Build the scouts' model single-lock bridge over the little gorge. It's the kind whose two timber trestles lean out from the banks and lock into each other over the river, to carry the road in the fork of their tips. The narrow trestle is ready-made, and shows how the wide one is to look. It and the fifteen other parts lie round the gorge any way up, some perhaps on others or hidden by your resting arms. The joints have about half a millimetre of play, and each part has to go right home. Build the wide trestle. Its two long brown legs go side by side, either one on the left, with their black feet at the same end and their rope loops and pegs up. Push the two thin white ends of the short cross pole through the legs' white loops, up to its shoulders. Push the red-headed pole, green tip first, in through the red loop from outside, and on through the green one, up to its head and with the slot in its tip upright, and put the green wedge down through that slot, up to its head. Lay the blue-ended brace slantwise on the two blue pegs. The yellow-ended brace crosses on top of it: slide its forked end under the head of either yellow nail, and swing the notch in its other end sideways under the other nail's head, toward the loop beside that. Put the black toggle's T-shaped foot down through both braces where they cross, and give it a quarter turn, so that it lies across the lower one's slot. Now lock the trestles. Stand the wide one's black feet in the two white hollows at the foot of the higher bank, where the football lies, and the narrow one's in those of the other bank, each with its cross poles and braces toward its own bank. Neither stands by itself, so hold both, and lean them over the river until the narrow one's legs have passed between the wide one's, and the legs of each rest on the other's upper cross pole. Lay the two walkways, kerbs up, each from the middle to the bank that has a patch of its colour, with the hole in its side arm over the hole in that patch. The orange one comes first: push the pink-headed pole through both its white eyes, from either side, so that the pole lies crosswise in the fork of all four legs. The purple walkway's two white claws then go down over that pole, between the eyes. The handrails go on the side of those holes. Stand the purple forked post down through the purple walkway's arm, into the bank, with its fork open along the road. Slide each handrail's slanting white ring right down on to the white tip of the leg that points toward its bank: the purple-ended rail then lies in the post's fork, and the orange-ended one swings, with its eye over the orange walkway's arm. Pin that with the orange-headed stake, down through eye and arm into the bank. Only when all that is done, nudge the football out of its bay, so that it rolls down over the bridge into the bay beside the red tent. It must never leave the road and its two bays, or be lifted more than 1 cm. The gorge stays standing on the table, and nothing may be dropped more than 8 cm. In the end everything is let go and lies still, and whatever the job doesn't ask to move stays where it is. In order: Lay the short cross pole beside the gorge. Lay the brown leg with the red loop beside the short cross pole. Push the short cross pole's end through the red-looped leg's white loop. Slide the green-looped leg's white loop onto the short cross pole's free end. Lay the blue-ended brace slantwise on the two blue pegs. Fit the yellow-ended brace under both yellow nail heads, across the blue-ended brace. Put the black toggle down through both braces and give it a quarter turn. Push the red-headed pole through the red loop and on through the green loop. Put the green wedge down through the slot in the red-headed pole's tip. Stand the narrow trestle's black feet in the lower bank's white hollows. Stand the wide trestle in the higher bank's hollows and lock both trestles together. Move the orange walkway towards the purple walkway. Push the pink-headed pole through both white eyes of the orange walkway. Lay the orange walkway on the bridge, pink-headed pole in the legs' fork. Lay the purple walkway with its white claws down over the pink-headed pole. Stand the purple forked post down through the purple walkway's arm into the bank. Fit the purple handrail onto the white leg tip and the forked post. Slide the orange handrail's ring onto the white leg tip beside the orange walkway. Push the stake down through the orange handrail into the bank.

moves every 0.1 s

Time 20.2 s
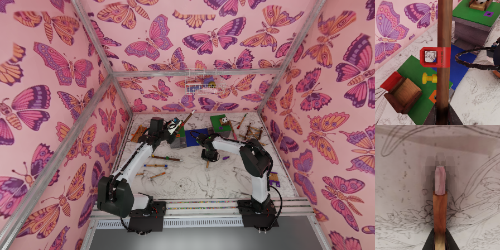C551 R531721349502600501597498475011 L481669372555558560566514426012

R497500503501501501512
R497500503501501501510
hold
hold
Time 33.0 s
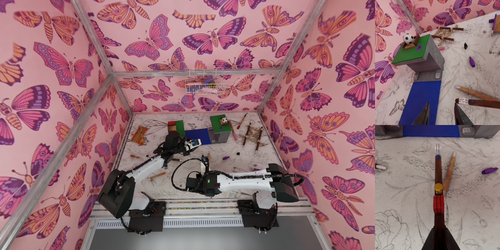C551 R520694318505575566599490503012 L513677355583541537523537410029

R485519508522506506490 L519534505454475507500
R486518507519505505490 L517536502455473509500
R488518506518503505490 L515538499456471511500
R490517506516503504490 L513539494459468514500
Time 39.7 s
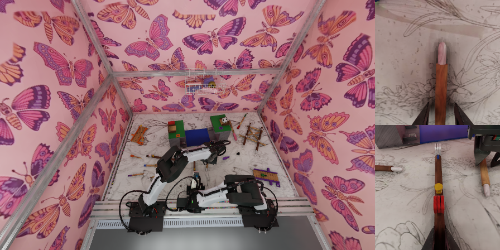C551 R506718318500549587600505497012 L532723349510596526597497475020

L499501498499500501470
L500501497499500501488
L500501497499500501489
L500501497499500501489
L500501498
L501491500500500499490
L502481502501500498490
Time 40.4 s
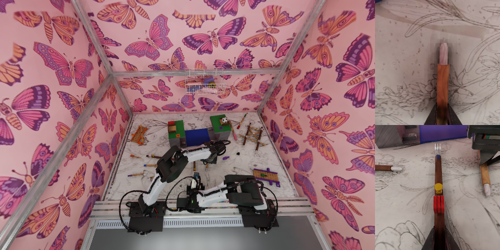C551 R506718318500549587600505497012 L532723349509596526597497475011

L502473501
L502466501501500499490
L503463501501500498490
L503462501502500498490
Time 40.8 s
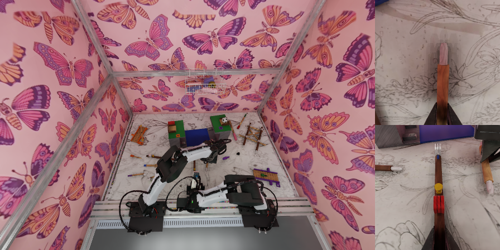C551 R506718318500549587600505497012 L531720349507597523597499475011

L502468501
L503472502503500497490
L504474504504500496490
L506474505504500495490
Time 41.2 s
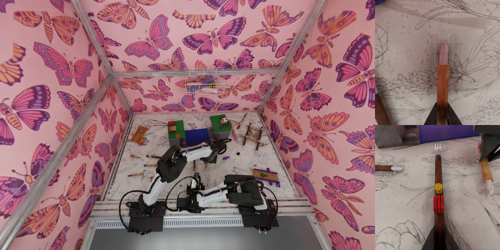C551 R506718318500549587600505497012 L529719347504598521597502475011

L507474506505500494490
L508474507505500494490
L508475507505500494490
L507478506504500495490
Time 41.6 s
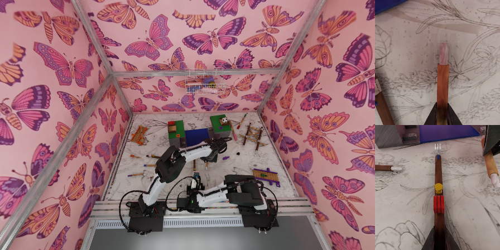C551 R506718318500549587600505497012 L531715348507597524597499475011

L504486504503500497490
L501496502
L498503500
L498505500
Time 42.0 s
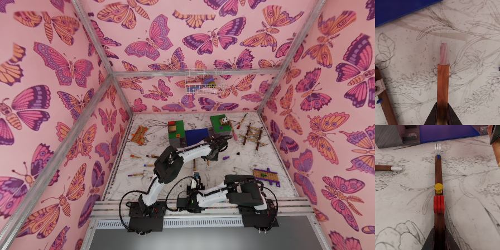C551 R506718318500549587600505497012 L532712349510596526597497475011

L498505500
L498504500
L498504500
L498504500
L498504500
L499504499
L499504499
R498490500500500501490 L499504499
R496479500500500502490 L499504499
R497467500 L499504499
R497455500 L499504499
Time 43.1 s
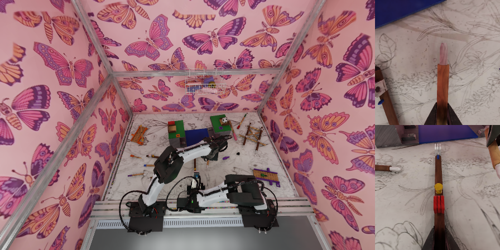C551 R507716318501549587600503497012 L532711349509596526597497475011

R498475501500500502490 L486500504498508503490
R501502501500500500490 L473497509496515504490
R501519500 L456489514494528505490
R499524500500500500490 L445476519493537504490
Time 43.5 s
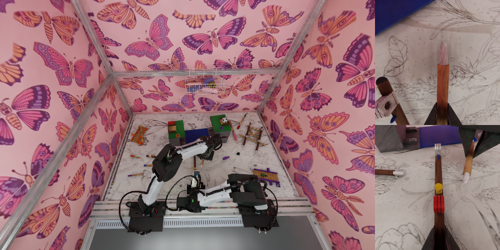C551 R507716318501549587600503497012 L521715352505598519592503461011

R497515501 L440464516494545500490
R496505501 L441461511495551497490
R496499501 L445469501496554495490
R497498501 L449478496496555494490
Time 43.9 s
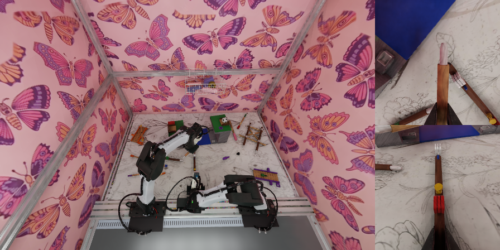C551 R506719318500549587600505497012 L498706359510599511569501428011

R499498501 L461488492497551493490
R499498501 L472492492499546492490
L484495492501539491490
L491495493502533490490
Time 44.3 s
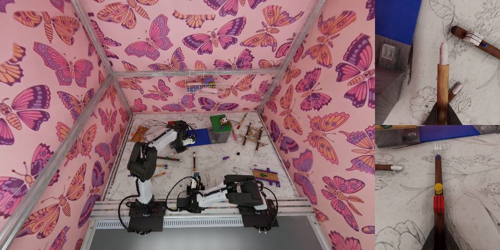C551 R506719318500549587600505497012 L485707358515599501537496407011

L497496495503527489490
L501497498503523489490
L502503500503520489490
L504508501503518490490
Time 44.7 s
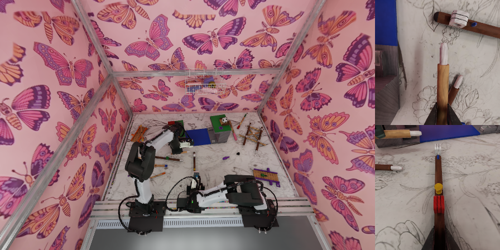C551 R506719318500549587600505497012 L481710357519598497516494401011

L507512501503517490490
L509514501503515490490
L511514502503512490490
L512515502502510491490
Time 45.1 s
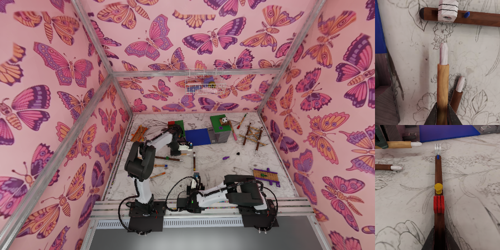C551 R506719318500549587600505498012 L481715356522597497503496400011

L513511503501508492490
L513507504501506492490
L512503503501504493490
L510500501500502493490
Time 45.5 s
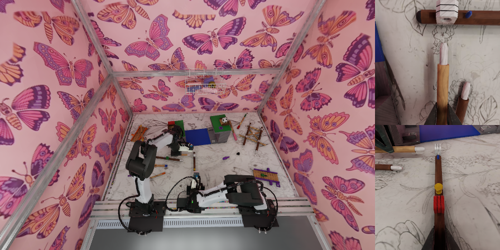C551 R506719318500549587600505498012 L482717357524597498498498400011

L509500499499501494490
L509500498498501494490
L508500498498501494490
L507500498498501495490
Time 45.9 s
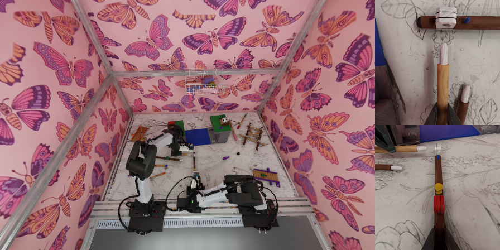C551 R506719318500549587600505498012 L483717357527596497497498400011

L505500499499501496490
L502500499
hold
hold
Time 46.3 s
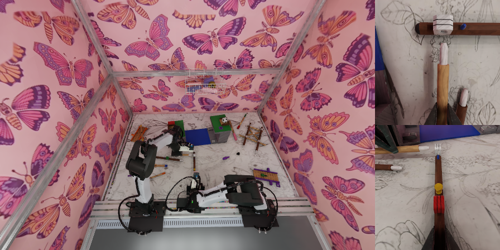C551 R506719318500549587600505498012 L484717357530595496496497400011

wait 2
L501502500
L503504499
L504506498500501501490
L504506499
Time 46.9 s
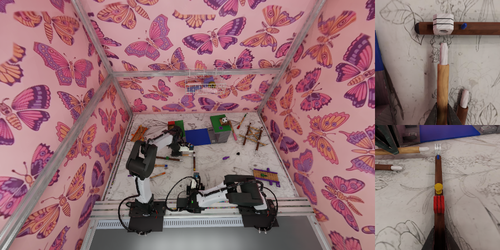C551 R506719318500549587600505498012 L484718357530595496496497400011

L503505501500499501490
L503503501
L503501500
L502501500
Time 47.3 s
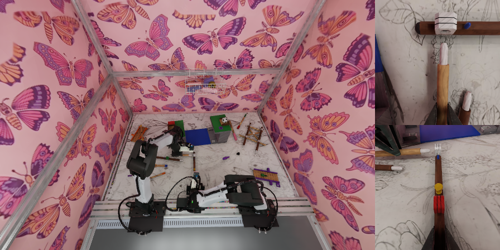C551 R506718318500549587600505498012 L484719358530595497496498400011

L502501499
L502501499
hold
hold
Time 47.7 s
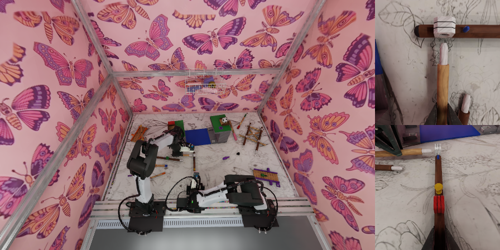C551 R506718318500549587600505498012 L485719357530595496496497400011

hold
hold
hold
R502502501500501499490 L501499502
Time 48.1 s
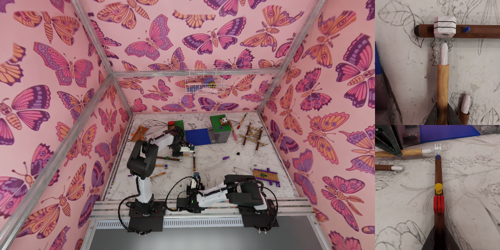C551 R506718318500549587600505498012 L485719357530595496497497400011

R504503502 L503497504502501500490
R504504501 L504497504
R502503500 L502497503501500500490
R500502499 L501499501
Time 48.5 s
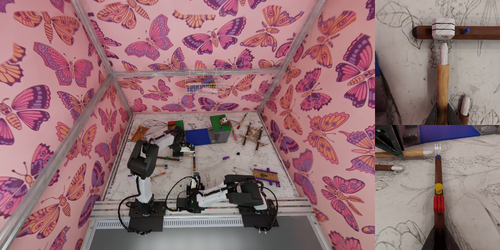C551 R506718318500549587600505498012 L486720357529596496496497400011

R500502499
R500502499
R502504500
R502505500
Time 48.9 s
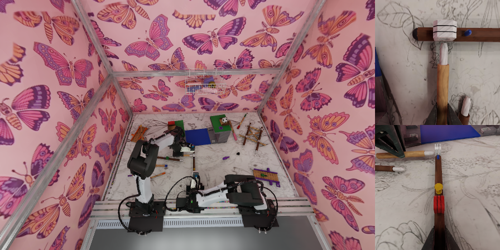C551 R506718318500549587600504498012 L486720357529596497496498400011

R502505500
R502505500
R502505500
R502505500
R502504500
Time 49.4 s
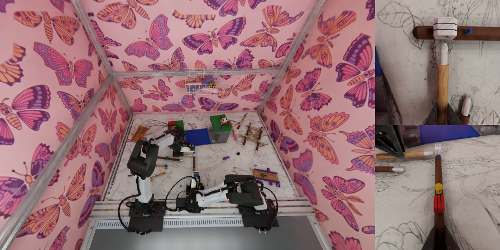C551 R506718318500549587600505497012 L486720357529596497496498400011

R501504500
R502504500
R501504500
hold
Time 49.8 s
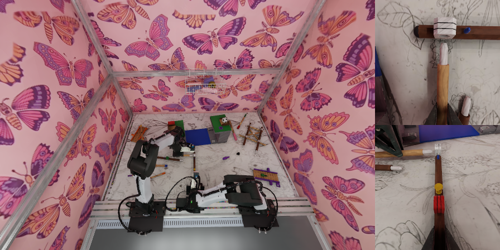C551 R506719318501549587600504497012 L486720357529596497496498400011

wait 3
R501502500 L501498501
R502504501 L503497503
R501504500 L503498501
R500504499 L502499501
R500503499
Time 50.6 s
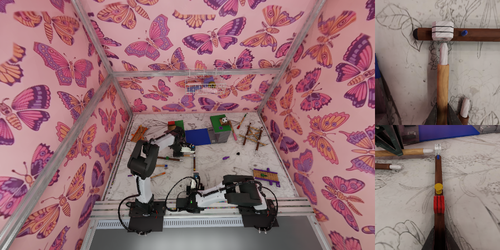C551 R506719318501549587600504497012 L486720357529596496496498400011

R500502499
hold
hold
hold
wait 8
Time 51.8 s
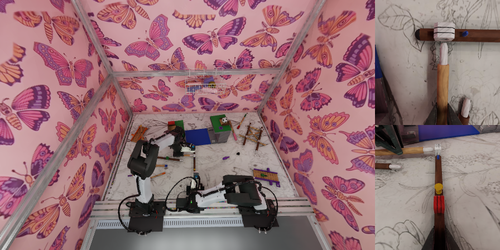C551 R506720318501549587600504497012 L486719357529596497496498400011

hold
L502500500
L504499501
L505500501
L506501499
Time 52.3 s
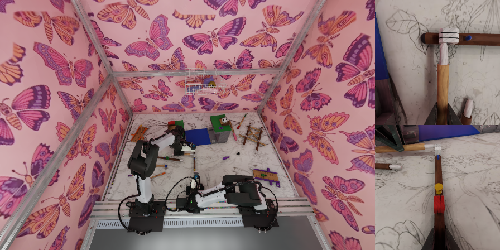C551 R506720318501549587600504497012 L487718358530596498497499400011

L506504496
L506505496
L506504496
L505504496
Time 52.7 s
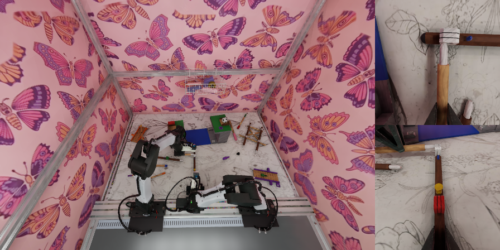C551 R506720318501549587600505496012 L488718358528596499497499400011

L505504496
L505504496
L505503496
L505503497
L504502497
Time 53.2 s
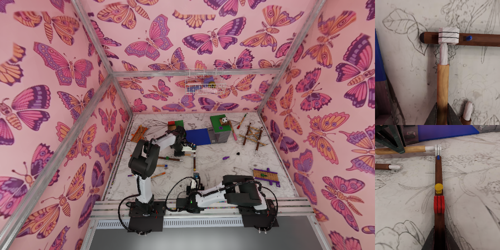C551 R506720318501549587600505496012 L488719358528596498498499400011

L504501497
L504500498
L504500498
L504500498
L503500498
L503500498
L503500498
L503500498
L503500498
hold
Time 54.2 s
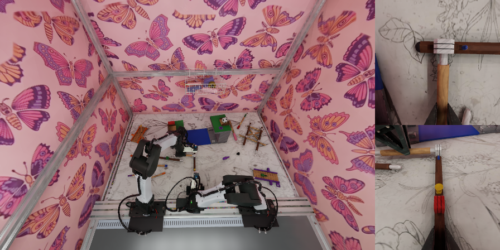C551 R506720318501549587600504497012 L490720357529596497496499400011

L495499501
L494498501
L494499500
L498498500
L502498500
L502498500
L504498501
L507498501
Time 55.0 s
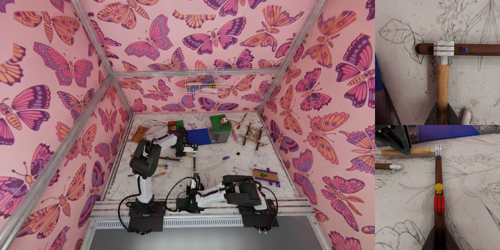C551 R506720318501549587600504497012 L491720357529596497496498400011

L509498500
L511499500
L508499500
L507499501
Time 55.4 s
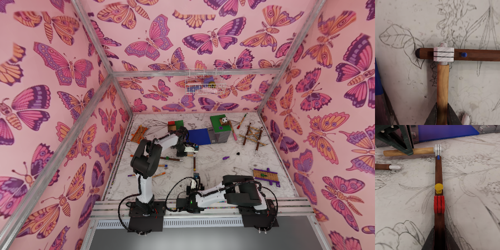C551 R506720318501549587600505496012 L492720357529595496497497400011

L505499501
L505499501
L505499501
L505499501
L505499501
L503499501
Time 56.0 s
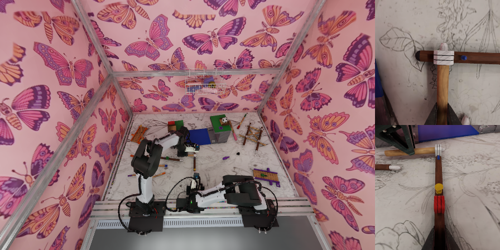C551 R506719318501549587600505496012 L493719357529596497497497400011

hold
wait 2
L501499501500501499518
L501499501500501499518
L500499501500501499514
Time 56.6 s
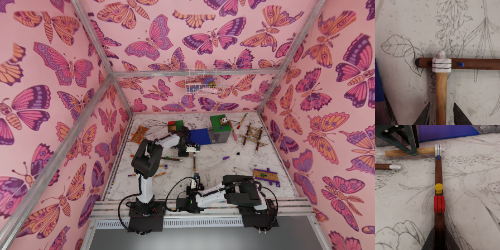C551 R506720318501549587600504497012 L495719357531595496495497400027

L495502502
L492503502
L493503502
L494503501
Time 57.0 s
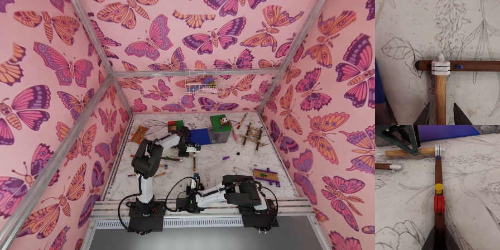C551 R506720318501549587600504497012 L495719357531595496495498400027

L494503501
L496503500
L497503499
L497503499
L498502499
L498502499
L498502499
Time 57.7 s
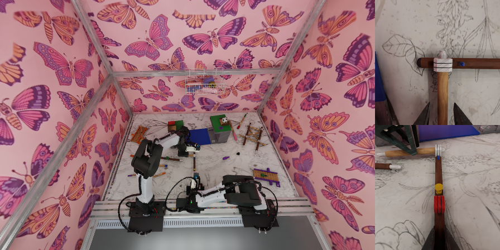C551 R506720318501549587600504497012 L494719357531595496495498400027

L498502499
L499501499
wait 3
L496489502501499500500
L492478504502498499500
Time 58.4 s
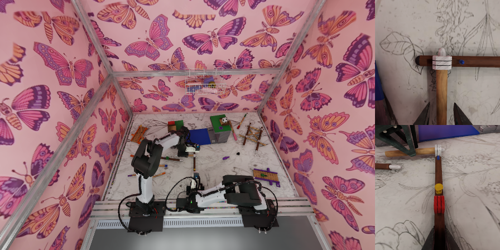C551 R506720318501549587600504497012 L493719357529595496496497400027

L486466502501497500500
L483453500502496499500
L474451488499484501500
L464456476495473502500
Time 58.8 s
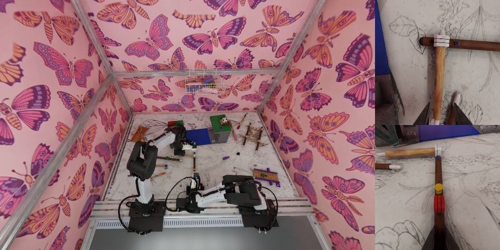C551 R506720318501549587600504497012 L487711355529596496504495400027

L460468470491463504500
L459479469488456505500
L465486476488453505500
L469488481489451505500
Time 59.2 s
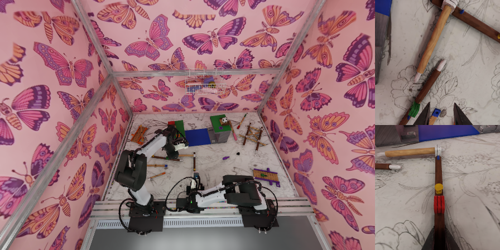C551 R506720318501549587600504497012 L475706347525597497543486411027

L472488485490450505500
L473489487491449505500
L475490489492448504500
L476491490492448504500
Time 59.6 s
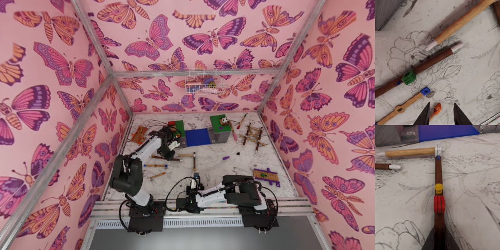C551 R506720318501549587600504497012 L468704343521598498580482443027

L477492492493448505500
L478493493493448505500
L479494495494447505505
L479495496494447505505
